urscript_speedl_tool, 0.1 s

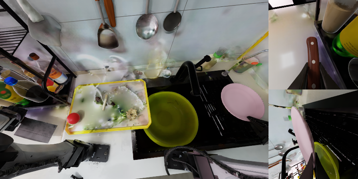R 516 478 87, -21 49 85, 12 87 -48, 5. L -628 483 103, -69 70 17, 22 -3 98, 27. Camera 551, -3 88 47, 100 4 0

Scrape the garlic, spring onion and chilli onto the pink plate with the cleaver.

speedl(in_tool([-0.104, -0.003, 0.044, -0.02, -0.37, -0.14]), a=5) # right
rq_move(255) # right
speedl(in_tool([-0.019, 0.054, -0.117, -0.14, -0.15, -0.22]), a=5) # left
rq_move(247) # left
